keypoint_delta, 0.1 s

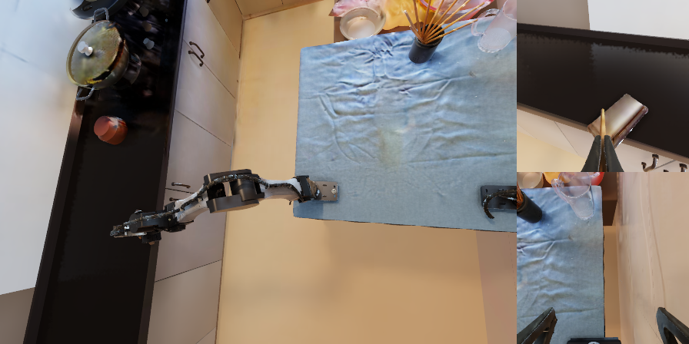R 578 613 327, 4 88 48, 100 1 -9, 93. L -691 701 -43, -92 32 -24, -25 0 97, 5. Camera 868, -31 93 20, 95 32 0

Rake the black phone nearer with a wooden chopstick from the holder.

L505458510497487499494487508
